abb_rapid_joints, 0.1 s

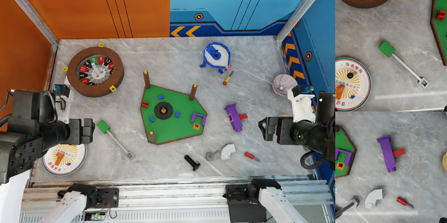R joints -3 58 84 -87 -4 1, 191 -303 295, 48 4 -88, -2 -100 -6, 93. L joints -10 63 85 -86 -3 -5, 206 279 291, 44 -2 -90, -7 -100 -1, 93. Camera 33 21 837, 36 -1 -93, -3 -100 0
T_ROB_R: MoveAbsJ [-2.9,58.2,83.6,-87.2,-4.1,0.5], vmax, fine, tool0;
T_ROB_R: g_MoveTo 92.6;
T_ROB_L: MoveAbsJ [-10.3,62.5,85.1,-86.5,-2.9,-5.5], vmax, fine, tool0;
T_ROB_L: g_MoveTo 92.6;

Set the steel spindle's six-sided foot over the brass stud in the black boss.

T_ROB_R: MoveAbsJ [-2.6,58.0,81.9,-87.8,-4.1,1.0], vmax, fine, tool0;
T_ROB_L: MoveAbsJ [-9.8,62.3,83.5,-87.4,-2.9,-5.5], vmax, fine, tool0;
